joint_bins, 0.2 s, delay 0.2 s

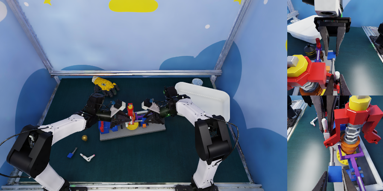R joints 15 104 74 -44 -55 -65, 328 -75 139, -6 83 -55, 100 1 -9, 23. L joints -23 96 56 3 59 29, 312 13 166, 4 -95 -32, -100 -6 6, 10. Camera -125 -58 883, 64 -1 -77, -1 -100 0

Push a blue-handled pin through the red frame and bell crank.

128 129 129 126 127 126 0 128 128 128 128 128 128 13
